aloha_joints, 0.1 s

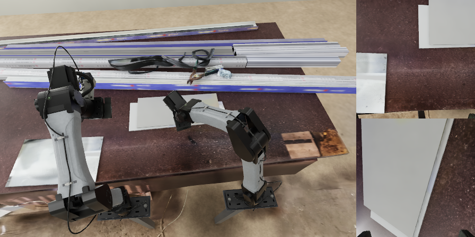R joints 41 111 80 -32 15 114, 378 7 158, 49 8 -87, -84 -21 -50, 76. L joints 13 76 98 -83 7 11, 276 303 395, 49 -1 -87, 0 -100 1, 92. Camera -142 37 970, 53 -3 -84, -7 -100 -1
[0.225, 1.333, 1.716, -1.450, 0.118, 0.192, 1.00, 0.707, 1.942, 1.392, -0.563, 0.261, 1.983, 0.82]

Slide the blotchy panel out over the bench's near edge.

[0.225, 1.333, 1.716, -1.450, 0.118, 0.192, 1.00, 0.701, 1.922, 1.398, -0.565, 0.253, 1.981, 0.83]
